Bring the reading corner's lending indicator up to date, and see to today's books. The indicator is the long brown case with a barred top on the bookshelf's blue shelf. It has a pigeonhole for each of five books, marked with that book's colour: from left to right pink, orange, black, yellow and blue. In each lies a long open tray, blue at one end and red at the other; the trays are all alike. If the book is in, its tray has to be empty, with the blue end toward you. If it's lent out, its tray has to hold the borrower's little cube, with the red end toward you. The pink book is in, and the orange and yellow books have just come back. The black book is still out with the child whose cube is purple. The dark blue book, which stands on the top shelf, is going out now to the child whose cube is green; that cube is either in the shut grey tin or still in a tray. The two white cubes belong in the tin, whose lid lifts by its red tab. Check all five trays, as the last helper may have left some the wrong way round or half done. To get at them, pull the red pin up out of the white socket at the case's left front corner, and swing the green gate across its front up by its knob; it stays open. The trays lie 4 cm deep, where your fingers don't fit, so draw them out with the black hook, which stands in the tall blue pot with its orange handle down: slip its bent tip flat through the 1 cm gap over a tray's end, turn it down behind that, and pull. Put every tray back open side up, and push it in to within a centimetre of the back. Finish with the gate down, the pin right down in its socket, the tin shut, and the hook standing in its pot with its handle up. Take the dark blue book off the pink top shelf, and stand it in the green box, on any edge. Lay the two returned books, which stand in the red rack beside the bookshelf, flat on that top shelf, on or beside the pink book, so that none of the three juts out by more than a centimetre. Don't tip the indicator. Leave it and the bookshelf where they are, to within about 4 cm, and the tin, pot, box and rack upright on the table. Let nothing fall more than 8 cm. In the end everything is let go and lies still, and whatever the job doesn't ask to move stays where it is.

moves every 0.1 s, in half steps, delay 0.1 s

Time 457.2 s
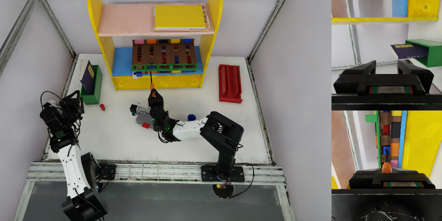C561 R488688381479506598498600493019 L401680369507514599500599486040

hold
R500502504
R499502512
R499504518
R499502524
R499498530
R498494534
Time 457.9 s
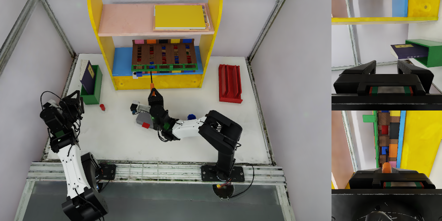C561 R488689382479507598499600493019 L401680369507514599500599486040

R498494536
R496494536
R496496534
R495496532
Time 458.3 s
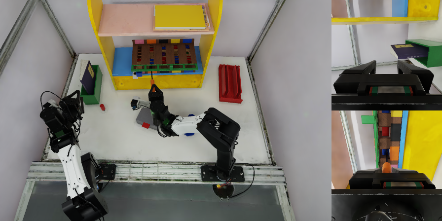C561 R488688388480506598498600493019 L401680369507514599500599486040

R497496522
R497498512
R499496484
R502496460
